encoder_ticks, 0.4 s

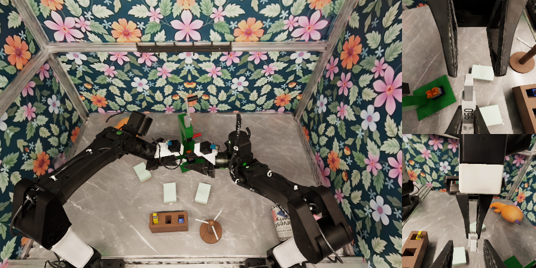R joints 25 86 47 23 -60 -24, 286 -15 245, 7 99 -14, 98 -5 17, 34. L joints -27 95 81 -48 40 62, 302 36 215, 5 -72 -69, -98 8 -15, 13. Camera -125 -60 885, 64 0 -77, -1 -100 -1
2330,3025,2585,2310,1363,1777,34,1744,3126,2966,1500,2502,2752,13

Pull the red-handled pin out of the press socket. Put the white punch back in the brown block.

2355,3060,2570,2380,1417,1814,35,1744,3126,2966,1500,2502,2752,0
